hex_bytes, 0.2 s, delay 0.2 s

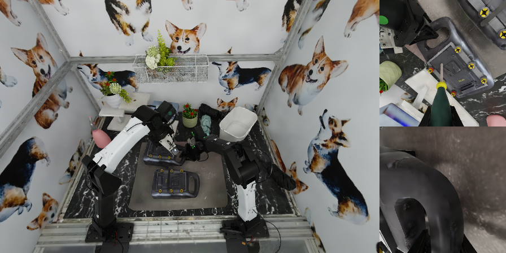R -44 840 481, -66 75 2, 74 66 -7, 32. L -123 652 461, 8 96 26, -75 23 -62, 19. Camera 880, -1 76 65, 100 1 0

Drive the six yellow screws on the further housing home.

800800800800800800FFF7AF7B783F8147F87DAFFF
